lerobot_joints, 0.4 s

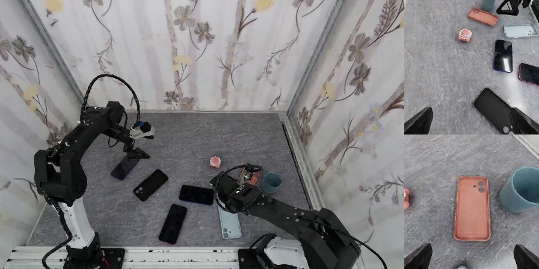R joints 41 70 35 -36 43 62, 246 -240 90, 61 -36 -70, -48 -88 3, 94. L joints -5 113 99 -71 48 82, 376 143 182, -1 -74 -67, -100 0 1, 95. Camera -118 -67 877, 63 -1 -78, 0 -100 1
{"right_j1.pos": 40.9, "right_j2.pos": 70.4, "right_j3.pos": 34.5, "right_j4.pos": -35.8, "right_j5.pos": 42.8, "right_j6.pos": 62.4, "right_grip.pos": 99, "left_j1.pos": -5.0, "left_j2.pos": 113.0, "left_j3.pos": 99.0, "left_j4.pos": -71.4, "left_j5.pos": 48.3, "left_j6.pos": 82.2, "left_grip.pos": 100}

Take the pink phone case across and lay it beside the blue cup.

{"right_j1.pos": 41.3, "right_j2.pos": 70.1, "right_j3.pos": 35.3, "right_j4.pos": -36.5, "right_j5.pos": 44.9, "right_j6.pos": 63.6, "right_grip.pos": 100, "left_j1.pos": -5.0, "left_j2.pos": 113.0, "left_j3.pos": 99.0, "left_j4.pos": -71.4, "left_j5.pos": 48.3, "left_j6.pos": 82.2, "left_grip.pos": 100}
